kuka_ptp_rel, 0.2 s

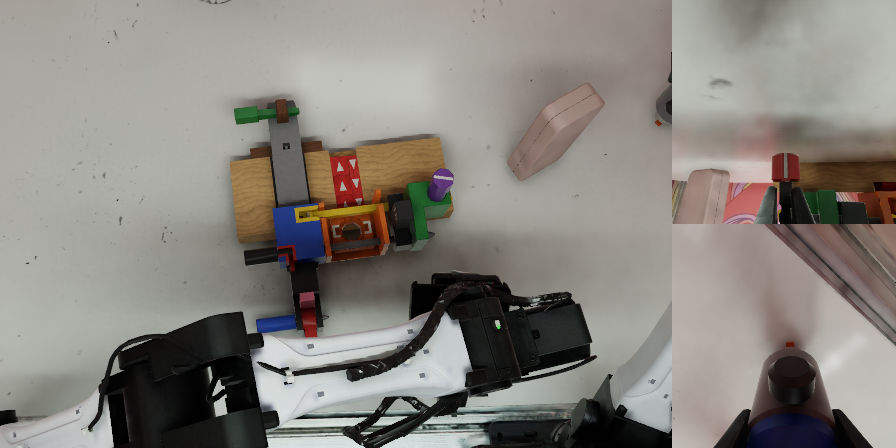R joints -22 133 120 -78 -1 26, 415 -476 80, -1 1 -100, -76 -65 0, 50. L joints -79 136 110 -53 -35 107, 190 -163 41, 60 -3 -80, 4 100 -1, 7. Camera 0 0 854, 31 -5 -95, -3 -100 4

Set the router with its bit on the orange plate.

R: GRIP(6.8)
L: PTP_REL {A1 0.03, A2 -0.01, A3 -0.22, A4 0.24, A5 0.00, A6 0.04}
L: GRIP(0.6)
